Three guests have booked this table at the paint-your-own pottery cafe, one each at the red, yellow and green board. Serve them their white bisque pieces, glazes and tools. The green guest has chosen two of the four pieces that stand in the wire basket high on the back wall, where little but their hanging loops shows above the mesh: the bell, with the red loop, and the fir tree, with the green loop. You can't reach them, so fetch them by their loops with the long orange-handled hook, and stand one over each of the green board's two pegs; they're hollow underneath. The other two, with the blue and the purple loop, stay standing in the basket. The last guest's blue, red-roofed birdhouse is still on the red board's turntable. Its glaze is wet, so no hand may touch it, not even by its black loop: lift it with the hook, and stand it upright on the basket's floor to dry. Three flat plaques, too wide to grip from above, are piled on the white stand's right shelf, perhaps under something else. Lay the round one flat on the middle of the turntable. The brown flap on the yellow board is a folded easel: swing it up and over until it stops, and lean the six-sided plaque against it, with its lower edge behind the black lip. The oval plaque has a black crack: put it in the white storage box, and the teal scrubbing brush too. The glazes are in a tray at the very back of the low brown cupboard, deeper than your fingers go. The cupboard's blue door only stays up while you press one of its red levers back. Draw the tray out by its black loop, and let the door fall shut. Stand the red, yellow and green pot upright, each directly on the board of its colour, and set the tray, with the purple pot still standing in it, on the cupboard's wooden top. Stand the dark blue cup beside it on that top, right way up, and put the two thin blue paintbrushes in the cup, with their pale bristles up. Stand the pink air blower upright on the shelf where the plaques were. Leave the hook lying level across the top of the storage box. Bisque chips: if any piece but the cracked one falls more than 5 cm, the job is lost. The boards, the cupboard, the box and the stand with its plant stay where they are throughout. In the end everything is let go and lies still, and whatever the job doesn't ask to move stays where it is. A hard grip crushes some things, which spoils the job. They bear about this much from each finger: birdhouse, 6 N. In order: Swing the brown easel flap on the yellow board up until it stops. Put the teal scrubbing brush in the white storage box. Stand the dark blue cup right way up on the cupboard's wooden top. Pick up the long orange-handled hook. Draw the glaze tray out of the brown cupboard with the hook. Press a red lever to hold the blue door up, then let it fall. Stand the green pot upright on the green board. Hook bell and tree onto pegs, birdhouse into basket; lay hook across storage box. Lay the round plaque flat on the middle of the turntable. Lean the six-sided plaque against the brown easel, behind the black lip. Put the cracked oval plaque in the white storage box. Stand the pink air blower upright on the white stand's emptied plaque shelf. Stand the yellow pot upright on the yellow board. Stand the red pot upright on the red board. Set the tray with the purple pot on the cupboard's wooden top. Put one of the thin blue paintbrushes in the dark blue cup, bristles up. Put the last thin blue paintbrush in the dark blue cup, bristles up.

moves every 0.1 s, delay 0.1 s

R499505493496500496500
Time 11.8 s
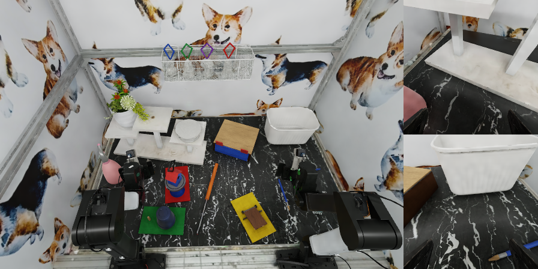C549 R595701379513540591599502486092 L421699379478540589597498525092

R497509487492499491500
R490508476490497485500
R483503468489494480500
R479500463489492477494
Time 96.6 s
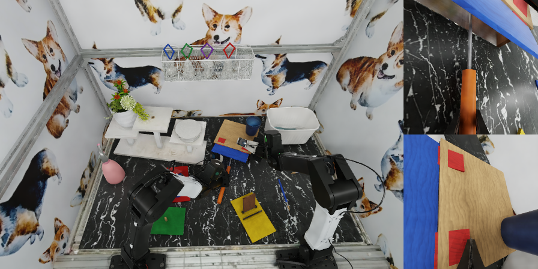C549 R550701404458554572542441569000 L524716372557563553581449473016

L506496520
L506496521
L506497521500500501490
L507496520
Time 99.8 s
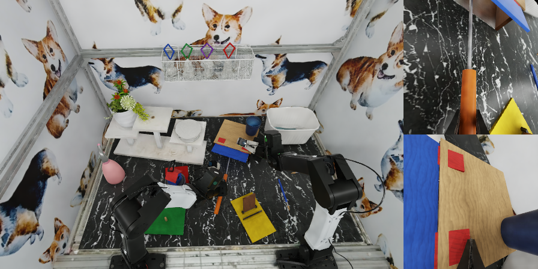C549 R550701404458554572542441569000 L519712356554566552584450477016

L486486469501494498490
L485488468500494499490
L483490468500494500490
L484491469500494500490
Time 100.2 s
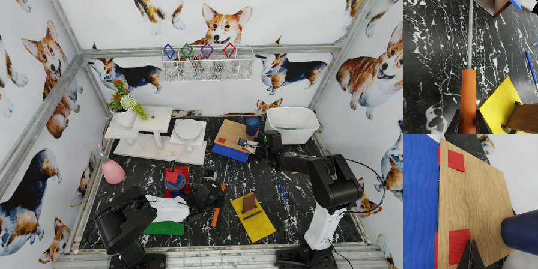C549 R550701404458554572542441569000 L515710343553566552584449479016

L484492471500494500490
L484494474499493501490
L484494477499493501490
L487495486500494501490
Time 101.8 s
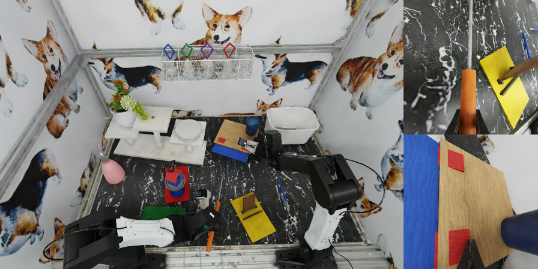C549 R550701404458554572542441569000 L509708323552567552584449482016

L494497501
L494496502
L495496502
L495496502
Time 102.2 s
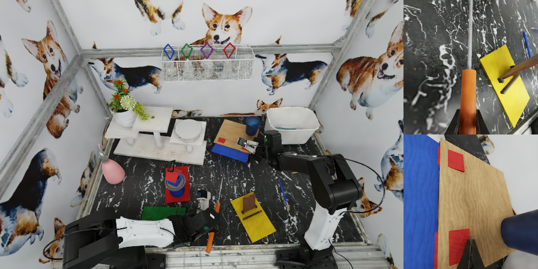C549 R550701404458554572542441569000 L509708323552568553584449483016

L496496501
L497498501
hold
hold
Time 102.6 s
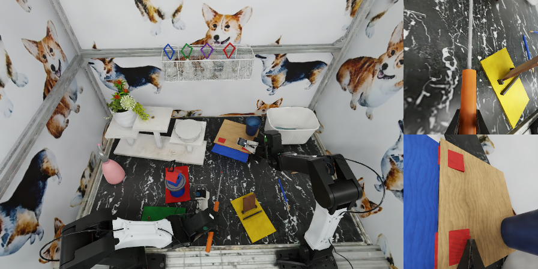C549 R550701404458554572542441569000 L508707323551567554585449483016

hold
hold
hold
L502498505501496496490
L503496510502491493490
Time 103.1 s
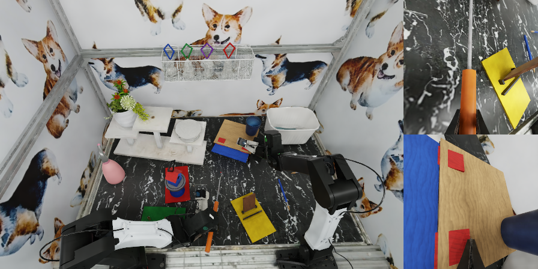C549 R550701404458554572542441569000 L508707324550567554585450484016

L503495515503485489490
L504496518504481486490
L503499519503478485490
L503499519503476483490
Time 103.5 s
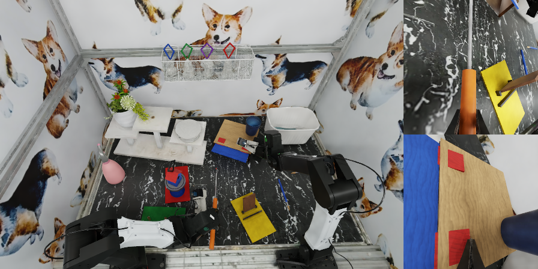C549 R550701404458554572542441569000 L508707327547562563582443494016

L503498521504475481490
L504497521504475480490
L504499520504477482490
L503498517503480484490
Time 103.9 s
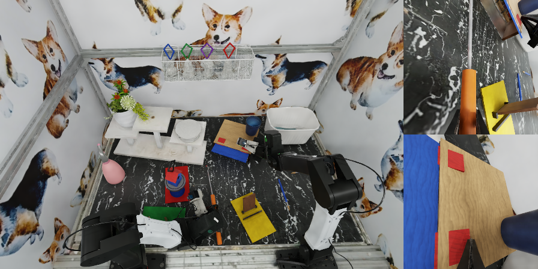C549 R550701404458554572542441569000 L508709332539554574573433511016

L505497515503483486490
L507493512503488488490
L507495510503491490490
L505498508502492492490
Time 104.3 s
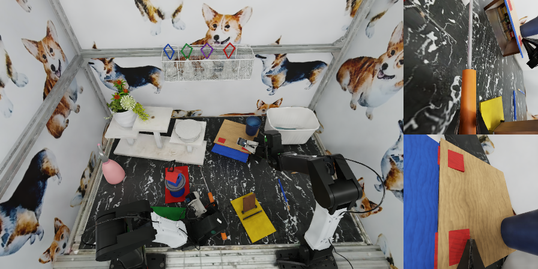C549 R550701404458554572542441569000 L508710335532550581564426520016

L504502508502492494490
L504501506501494496490
L505500505501496496490
L506499504501497497490
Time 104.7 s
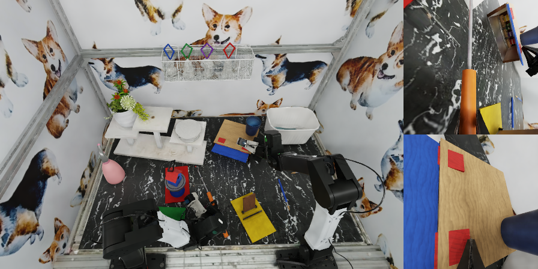C549 R550701404458554572542441569000 L507711336529548583559423524016

L505499503501498498490
L505499503
L505499503
L506499502
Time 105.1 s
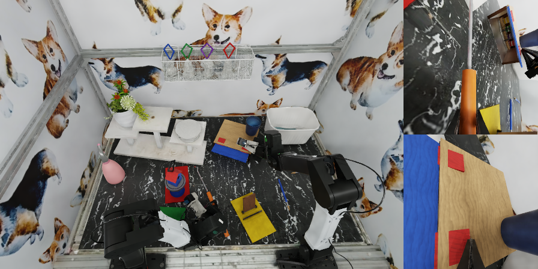C549 R550701404458554572542441569000 L507711337528547583558422525016

L505499502
L505499502
L503499501
L502499501
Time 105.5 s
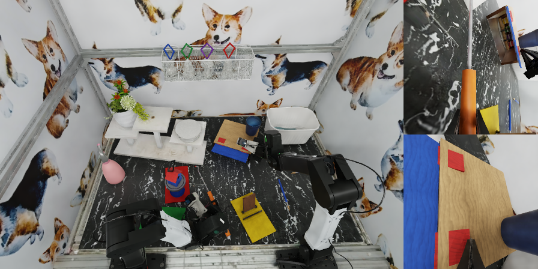C549 R550701404458554572542441569000 L508711337528547584557422524016

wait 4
L501501498500504503490
L502500496500509506490
L503500495500515510490
L504501494500520514490
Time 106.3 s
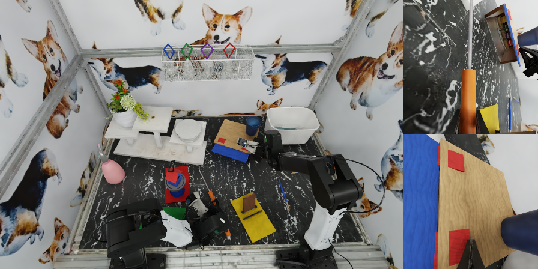C549 R550701404458554572542441569000 L509711337530547583560423522016

L503502494500524516490
L501503495500526517490
L500506495499527518490
L501508494499528518490
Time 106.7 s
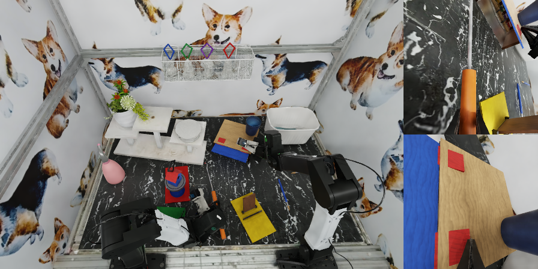C549 R550701404458554572542441569000 L510711337538551577573432509016

L503508494499529518490
L503509494499529518490
L503511495499530517490
L504511497499530516490
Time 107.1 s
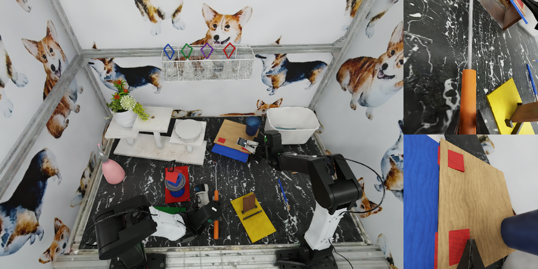C549 R550701404458554572542441569000 L510713338546559567583445491016

L507507504500526513490
L510504511500522509490
L514503522500515506490
L514504529499511504490
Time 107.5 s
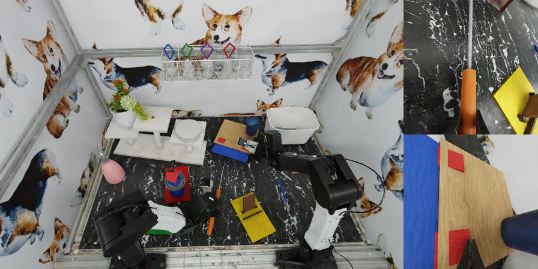C549 R550701404458554572542441569000 L511715342550564558586456475016

L516503534498508502490
L516501536498506501490
L516501536498506500490
L515501535498505501490
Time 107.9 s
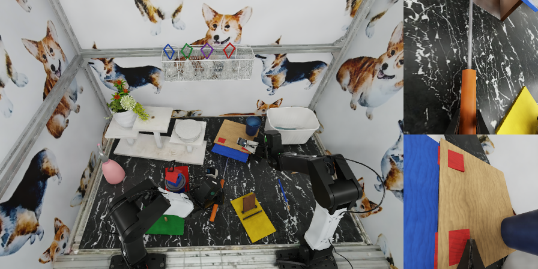C549 R550701404458554572542441569000 L517715356551565556586458472016

L514502535498505501490
L513502536498504500490
L511502530498504500490
L508502523498504500490
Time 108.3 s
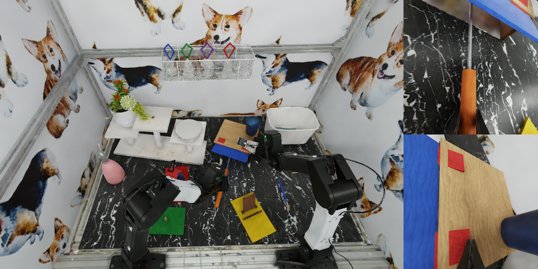C549 R550701404458554572542441569000 L522715370551565557586458472016

L507502516498504500490
L506501513498504500490
L506502513498504500490
L505501513498503500490
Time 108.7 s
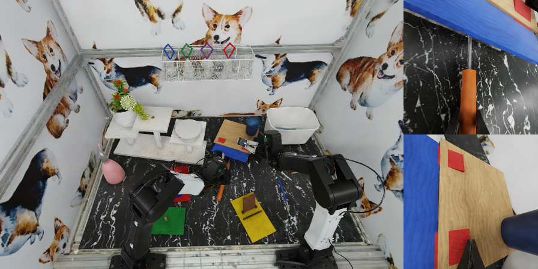C549 R550701404458554572542441569000 L524715375551565556586458471016

L505502514498503500490
L504502513498503500490
L503502510498503500490
L502502508498503500490
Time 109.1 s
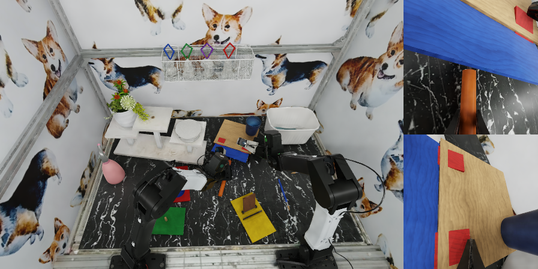C549 R550701404458554572542441569000 L526715380550566556586458471016

L503501506498503499490
L504500507
L503501506
L503500506499502499490
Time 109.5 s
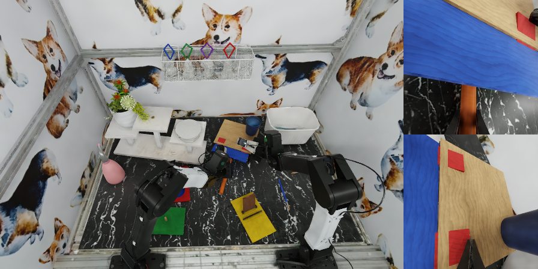C549 R550701404458554572542441569000 L527715382550566556586458471016

L503499506
L503499506
L502500504
L501501502
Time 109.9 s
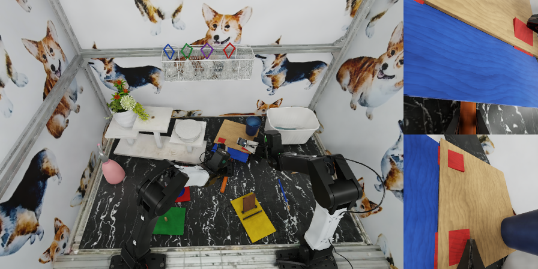C549 R550701404458554572542441569000 L528714384550565556586458471016

L499502501499503499490
L500502501499503499490
L500501501499503499490
hold
hold
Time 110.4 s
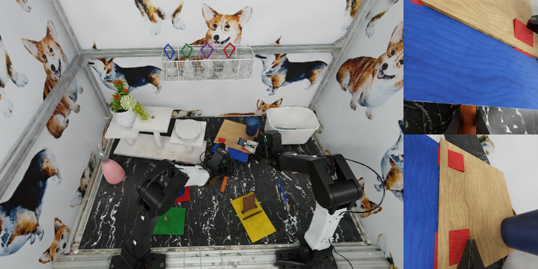C549 R550701404458554572542441569000 L528715384551566556586458471016

hold
hold
hold
hold
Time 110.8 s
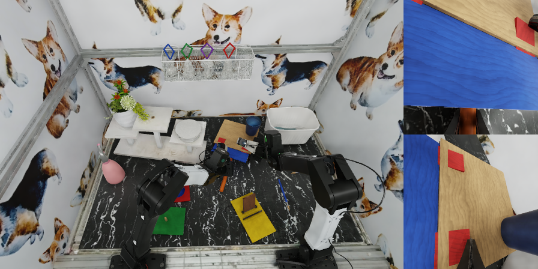C549 R550701404458554572542441569000 L528715384552566555585458470016

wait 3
L499497501
L499494503499499500490
L499487503
L499482503
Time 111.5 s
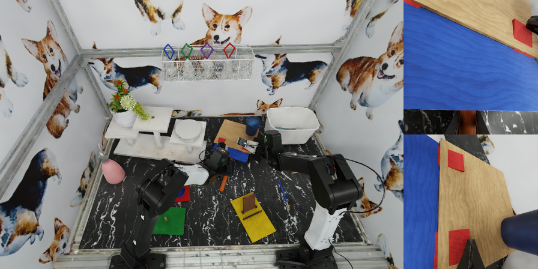C549 R550701404458554572542441569000 L528714385552566554585457470016

L499483501500500500490
L500483500
L500483499
L500483500
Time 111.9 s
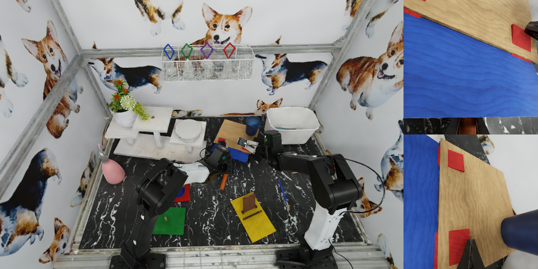C549 R550701404458554572542441569000 L528713385551567554586458471016

L500480500502500498490
L501478500503500497490
L500480497503500497490
L500482494504500497490
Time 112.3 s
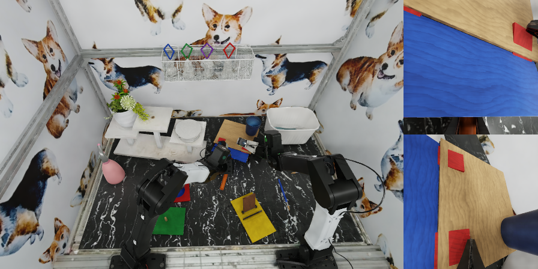C549 R550701404458554572542441569000 L528713385551568553586458471016

L499482490504500497490
L498484485503500497490
L497484484503499497490
L498483483503499497490
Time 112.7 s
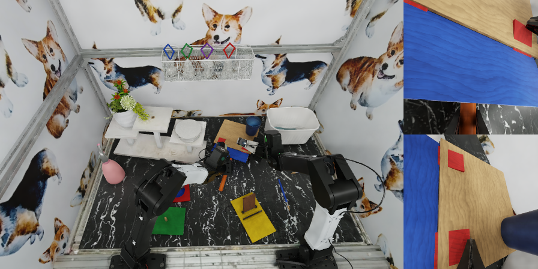C549 R550701404458554572542441569000 L526713383551568553586458471016

L498482484503499497490
L498482484503498497490
L495483481503497497490
L493484477503496497490
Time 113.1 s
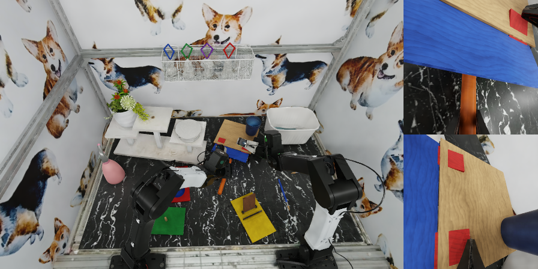C549 R550701404458554572542441569000 L525712379551568553586459470016

L492485472502496497490
L491485470502496496490
L490485469502496496490
L489486469502495497490
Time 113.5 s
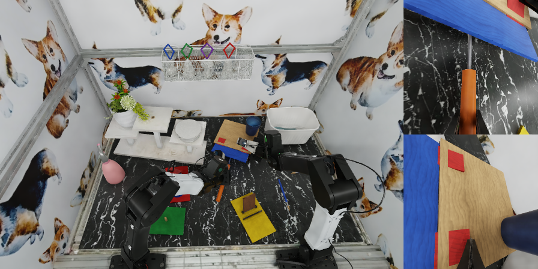C549 R550701404458554572542441569000 L522712370550568553586459471016

L490486469502495497490
L489487469502495497490
L488489469502495497490
L486491469502494497490
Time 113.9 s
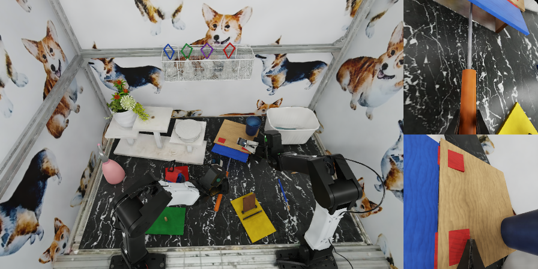C549 R550701404458554572542441569000 L519711358549569554587459473016

L486492469501494498490
L485493468501494499490
L485493470501494499490
L483496470500494499490
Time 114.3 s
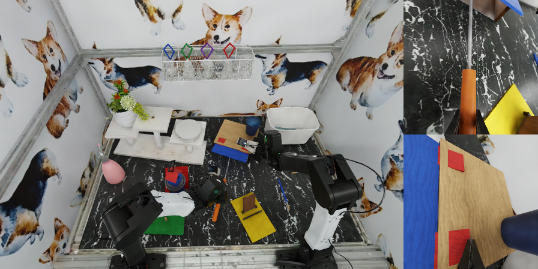C549 R550701404458554572542441569000 L517710350549568555587458474016

L482498472500494500490
L482499473500494500490
L483499474500494500490
L483499475500494500490
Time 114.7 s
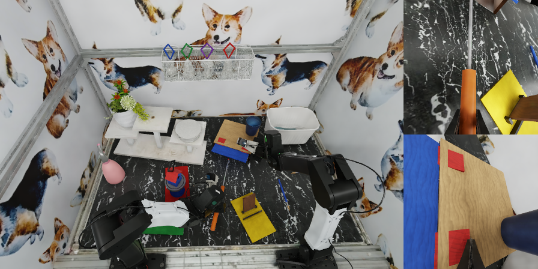C549 R550701404458554572542441569000 L514709341548568555587458475016

L482500477500494501490
L482501478500495501490
L482501479500495501490
L481502480499495501490
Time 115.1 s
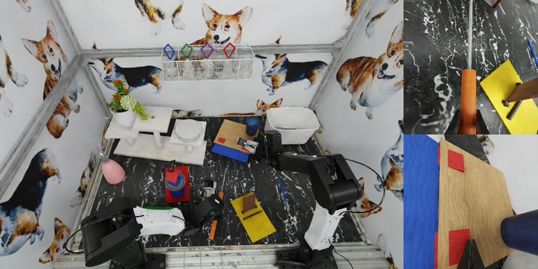C549 R550701404458554572542441569000 L512708334548568556587457476016

L482502481500495501490
L483502484500494502490
L484503487500495502490
L485503489500495501490
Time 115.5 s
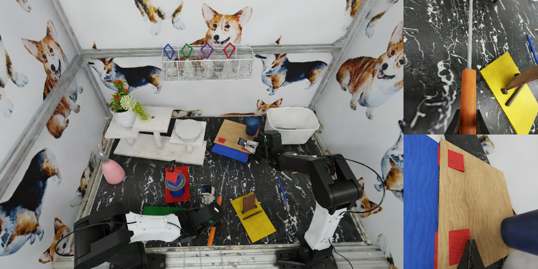C549 R550701404458554572542441569000 L511708328548568556588457478016

L485502490500496501490
L487501489500496501490
L488501491500497501490
L489501492501497501490
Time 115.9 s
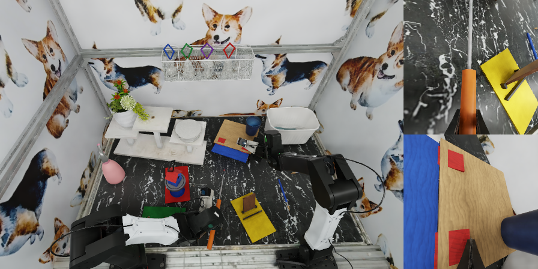C549 R550701404458554572542441569000 L510708326547568556588457479016

L489500494501497500490
L489501495
L488501497
L489502497501497501490
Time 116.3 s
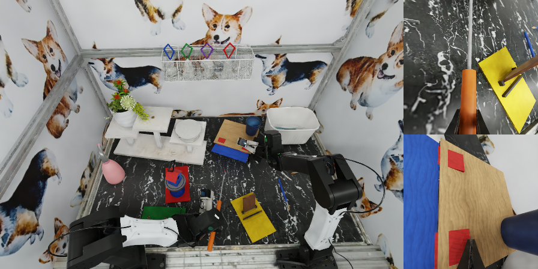C549 R550701404458554572542441569000 L510707324548568556587456479016

L489503497
L489503497
L489503498
L491502498
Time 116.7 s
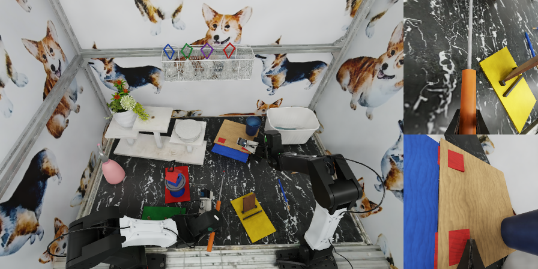C549 R550701404458554572542441569000 L509707324547568557587456479016

L494501499
L497500500
hold
hold
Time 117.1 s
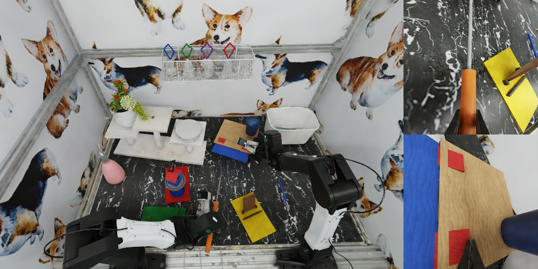C549 R550701404458554572542441569000 L507708324546567558588457480016

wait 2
L502499503500497497490
L503497507501493494490
L503497511501488489490
L504497515502484486490
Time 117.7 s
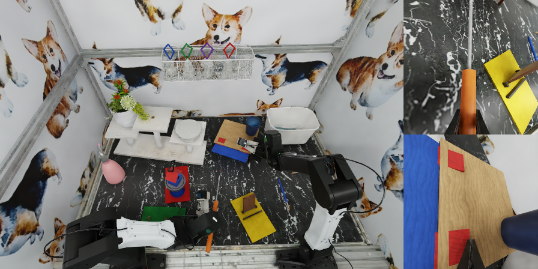C549 R550701404458554572542441569000 L507707325546566560588455483016

L503500516501481484490
L504501517501480483490
L504500518502479482490
L503500518502479482490
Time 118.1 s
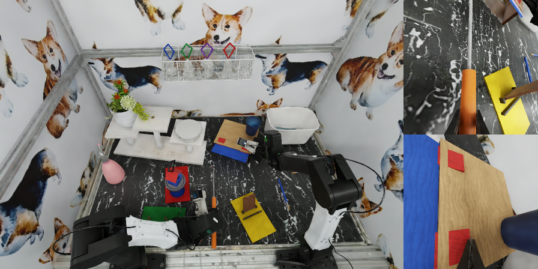C549 R550701404458554572542441569000 L508708328542560568583444498016

L503499518502479481490
L504497518502479480490
L504497513502484484490
L504497512502486486490
